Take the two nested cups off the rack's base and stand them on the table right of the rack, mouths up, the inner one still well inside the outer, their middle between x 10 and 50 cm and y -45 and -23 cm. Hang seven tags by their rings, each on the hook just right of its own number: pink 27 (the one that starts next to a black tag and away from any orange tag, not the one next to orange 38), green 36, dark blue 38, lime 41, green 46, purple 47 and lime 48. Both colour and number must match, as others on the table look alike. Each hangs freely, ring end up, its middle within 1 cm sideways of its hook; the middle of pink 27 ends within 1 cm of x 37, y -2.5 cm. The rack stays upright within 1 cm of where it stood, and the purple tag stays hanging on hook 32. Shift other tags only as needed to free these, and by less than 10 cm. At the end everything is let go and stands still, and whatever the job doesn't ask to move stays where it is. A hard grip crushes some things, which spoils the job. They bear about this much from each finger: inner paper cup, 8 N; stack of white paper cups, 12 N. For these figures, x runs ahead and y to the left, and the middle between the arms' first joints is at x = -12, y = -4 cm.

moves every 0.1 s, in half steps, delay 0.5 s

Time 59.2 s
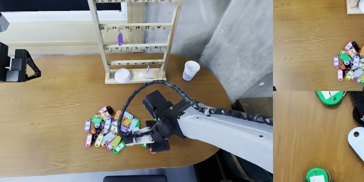C556 R512637281469595493483502599023 L432562302499588547600500503093

R501498496500498500514
R503498492498498499505
R509482489495498496506
R513470483492498494500
R522450491493496500500
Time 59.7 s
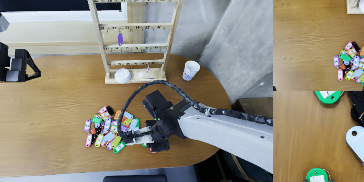C556 R512637282469595494483501599023 L432562302499588547600500503093

R525434504498496506500
R521448506500494507500
R514468501498494506500
R515480497494494505500
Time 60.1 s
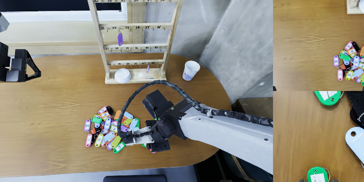C556 R512636281470595493483501598032 L432562302499588547600500503093

R520480503495496506500
R521476509497498508500
R515474507498498509500
R511476506498496509500
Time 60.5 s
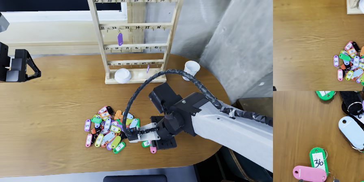C556 R516628282469595495482499598033 L432562302499588547600500503093

R509480505498496509500
R509480505498496509500
R508478506498498509500
R505478506498498509500
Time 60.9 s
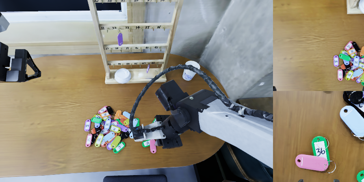C556 R520627282468595494483501599033 L432562302499588547600500503093

R501482506500498507500
R498486503498496506500
R497488500498496506500
R496488502498496506500
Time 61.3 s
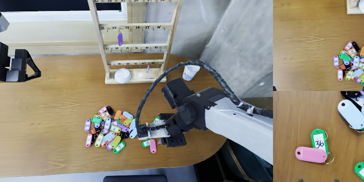C556 R522625283467594494484501599033 L432562302499588547600500503093

R496488502498498506500
R496488502498498506500
R496490502
R496494499
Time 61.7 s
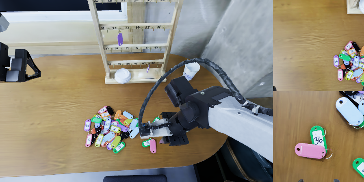C556 R523625283467594494483500599033 L432562302499588547600500503093

hold
hold
hold
hold
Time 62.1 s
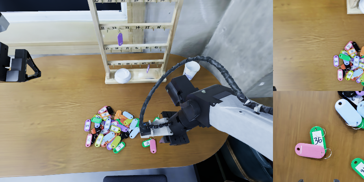C556 R522623284465593494483500599033 L432562302499588547600500503093

hold
R502502501482544497500
R502502501465588493500
R502502501451624492500
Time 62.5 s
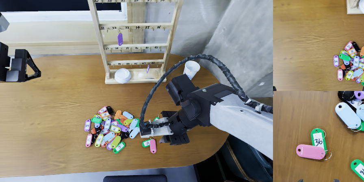C556 R522623283464593493482501598033 L432562302499588547600500503093

R502502501443644489500
R502502501439654488500
R500502500437658490500
R502504504459630488500
R501506508481602485500
R501508496499574482500
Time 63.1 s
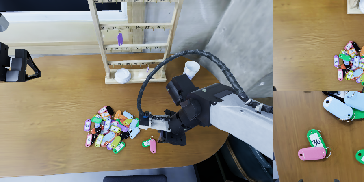C556 R522623283464593493527518595033 L432562302499588547600500503093

R499510484513558480500
R502512484515542481500
R505512494515532484500
R511514506516538482500
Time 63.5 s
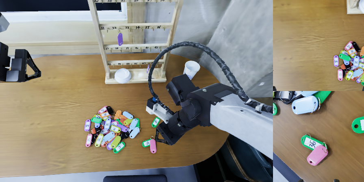C556 R522623283465593493578533553033 L432562302499588547600500503093

R515514507520546477500
R513512500524550476500
R510510497528552476500
R509510495530552478500
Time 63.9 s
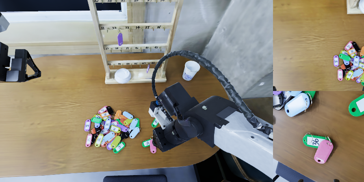C556 R520622279470596502588527539033 L432562302499588547600500503093

R512510497530552478500
R515506507525544484500
R515506509521534486500
R515508509517524488500
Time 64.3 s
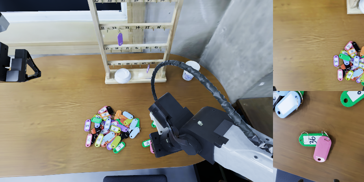C556 R520623276480597510595516527033 L432562302499588547600500503093

R509508502515516487500
R506508502514512488500
R504506501514510488500
R504504505515510491500
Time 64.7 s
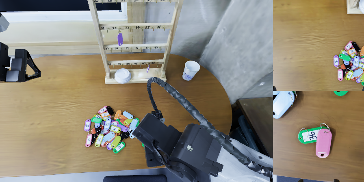C556 R518624272491597521599507513033 L432562302499588547600500503093

R503500510515508494500
R505498514514508495500
R505498516514508495500
R505498516514506495500
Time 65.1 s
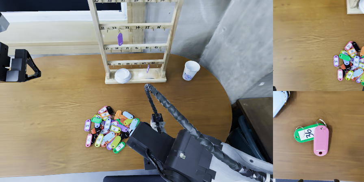C556 R518625270496597523600502508033 L432562302499588547600500503093

R505498516514506495500
R505496516512504497500
R505498514510504497500
R503498512508502499500
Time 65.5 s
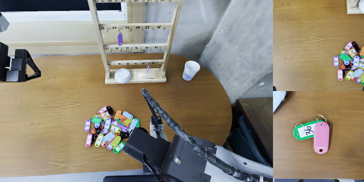C556 R518626269498597524600501507033 L432562302499588547600500503093

R501498508506502499500
hold
hold
hold
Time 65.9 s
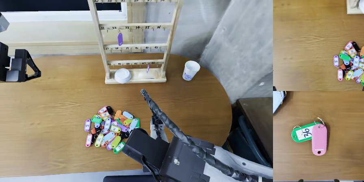C556 R518625270499596527600499505033 L432562302499588547600500503093

hold
hold
hold
hold
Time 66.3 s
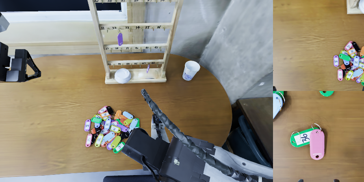C556 R519625272501595530600498504033 L432562302499588547600500503093

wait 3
R493522512508500503500
R486538525516500505500
R483548532522500507500
R478538536524500508500
R475522536521500511500
R483514525515500507500
R493512512508500503500
R505514504504500498500
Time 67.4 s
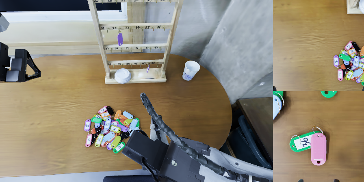C556 R518629273500595532600498504033 L432562302499588547600500503093

R508514499501498496500
R510516497
R510516497499498494500
R511518499
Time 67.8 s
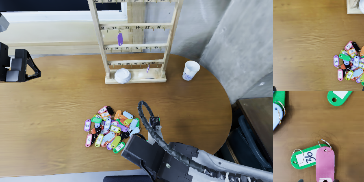C556 R516634276497592539600501504033 L432562302499588547600500503093

R508514499
R504508501
R504506501
R504506501
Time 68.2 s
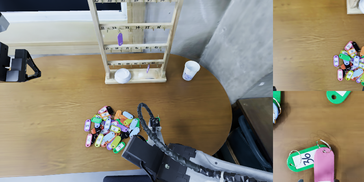C556 R517636275498592539600500504033 L432562302499588547600500503093

R507506500
R507506500
R507506500
R507506498
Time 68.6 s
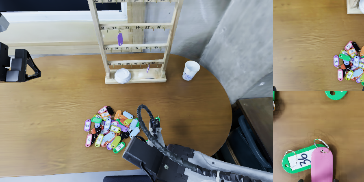C556 R517637275499592539600500504033 L432562302499588547600500503093

R507504498
R508506496
R508506496
R508504496
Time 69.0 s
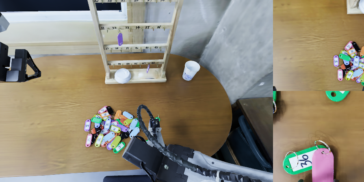C556 R517637276498592540600500504033 L432562302499588547600500503093

R506504495
R506506495
R506504495497500498495
R506504495497500498495
R508504493497500498492
R508504493495500496492
R508504493495500496492
R506504492495500496492
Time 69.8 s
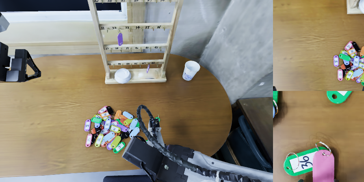C556 R517637276498592540600500505032 L432562302499588547600500503093

R506504492495500496492
R505504494495500496495
R505504494495500496495
R506504492495500496506
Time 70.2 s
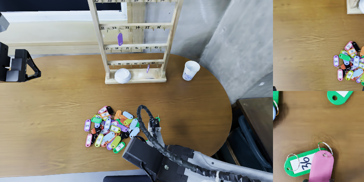C556 R517637276498591541600500505023 L432562302499588547600500503093

R505504494
R505504494
R506504492
R506504492
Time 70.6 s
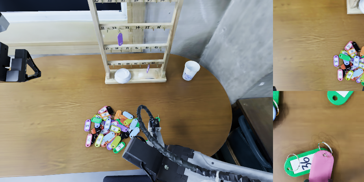C556 R517637276498591541600500505021 L432562302499588547600500503093

R505504494
R505504494
R505504494
R506504492
R505504494
R505504494
R506504492
R505504494
R512484491495502496500
R516464489495506494500
R486462489495506496500
R441460495501506506500
R411462504506508515500
R405472508509506517500
R414476510509506517500
R420478512509504517500
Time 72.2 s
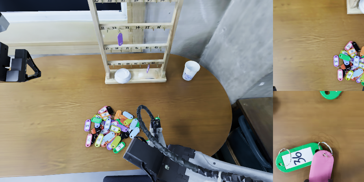C556 R521637274505593537600493504021 L432562302499588547600500503093

R423476514509504517500
R429474513511504519500
R442480513509504517500
R453486515511504516500
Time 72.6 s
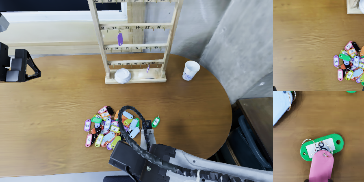C556 R512636272505593536600493505021 L432562302499588547600500503093

R461490515511504516500
R462492516509504515500
R463496515509502515500
R467500513509502512500
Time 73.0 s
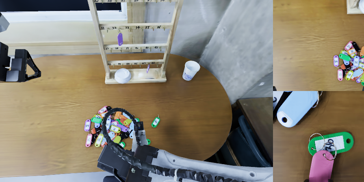C556 R506637271505593535600493506021 L432562302499588547600500503093

R467500513509502512500
R471500511506502512500
R473500509506502512500
R474500508504502511500
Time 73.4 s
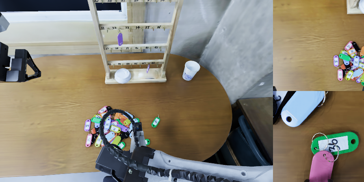C556 R506637271505593536600493506020 L432562302499588547600500503093

R474500508504504511500
R474500508504504511500
R474500508504502511500
R474500508504502511500
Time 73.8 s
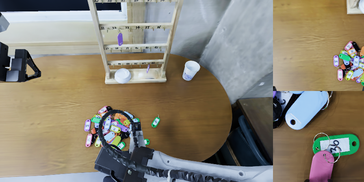C556 R505637272504593537600493506020 L432562302499588547600500503093

R474500508504502511500
R474500508504502511500
R474500508504502511500
R474500508504502511500
R474500508504502511500
R491498498502502504500
R508496486498502496500
R510496487
R499492482500502500500
R488486476500502503500
R477486477501504508500
R468486486503506512500
R462486493502506517506
R460486497502506517500
R454488497502504517506
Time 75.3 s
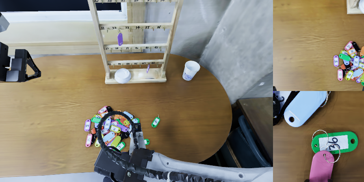C556 R505637271505592538599492506020 L432562302499588547600500503093

R450490497502504517500
R448490498502502517506
R456494499502502517500
R458498498499502517506
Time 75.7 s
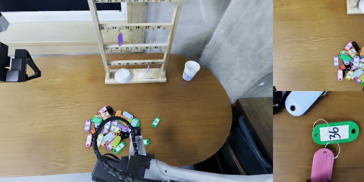C556 R505637269505592539599492506016 L432562302499588547600500503093

R460498499499502517500
R460498499499502517506
R460498499499502517500
R460498499499502517506
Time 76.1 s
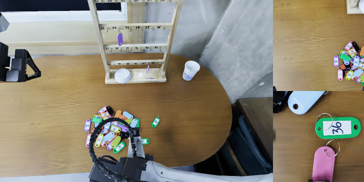C556 R504637268506592539599491506013 L432562302499588547600500503093

R463498499499502517500
R463498499501502516506
R463498499501502516500
R463498499501504516506
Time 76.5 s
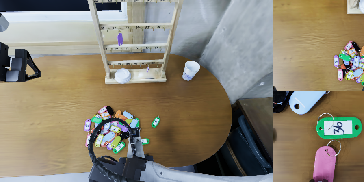C556 R504637268506592539599491506010 L432562302499588547600500503093

R464498500499504514500
R464498500499504514506
R466498499499502514500
R466498499499502514506
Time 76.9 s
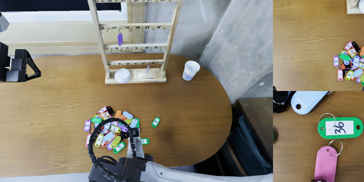C556 R504637268506592539599491506007 L432562302499588547600500503093

R467498500499502514500
R467498500499502514506
R467498500499502514500
R468498498499502514500
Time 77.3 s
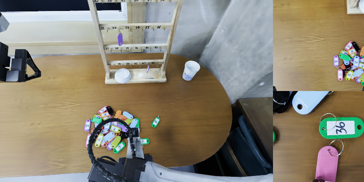C556 R503637268505592540599492506003 L432562302499588547600500503093

R468498498499502514500
R468498498499502514500
R470498500499502514500
R469498501499502514500
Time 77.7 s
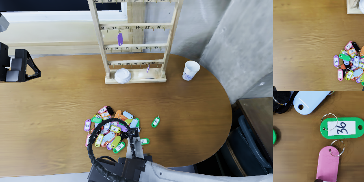C556 R503637268505592540599492506000 L432562302499588547600500503093

R469498501499502514500
R469498501499502514500
R480498500501502508500
R492496501500502503500
R503494500498500499500
R512490497498500493500
R502472501498490499500
R495454504499480502500
R495450509501464506500
R491448518504454511500
R499456524506448512500
R500464526506444512500
R498468526507448513514
R495468526508452516513
R487468523508450516529
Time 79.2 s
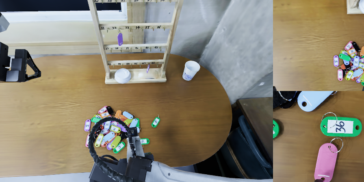C556 R504634268503593538598491516000 L432562302499588547600500503093

R481468521508448516521
R479468521509444517511
R481468521509442517500
R486468522510438520500
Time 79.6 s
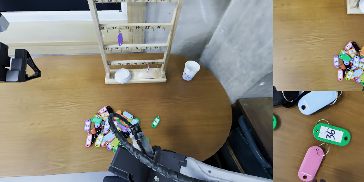C556 R509632270493593536592493538009 L432562302499588547600500503093

R484466523511436521500
R484466523513434523500
R486466522513432523500
R486466522513432523500
